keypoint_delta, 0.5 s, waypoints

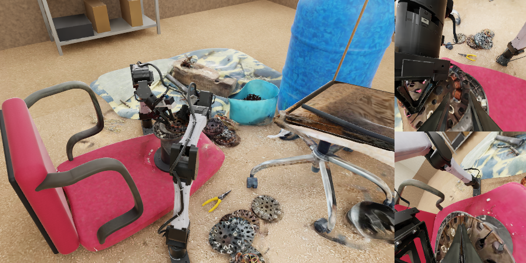R -89 777 1088, -67 40 63, 70 62 35, 0. L -120 765 1014, 66 69 -31, -50 9 -86, 30. Camera 1112, 0 63 78, 100 0 0

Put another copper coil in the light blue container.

R500519502504513497504513494 L501514507493501493501500499
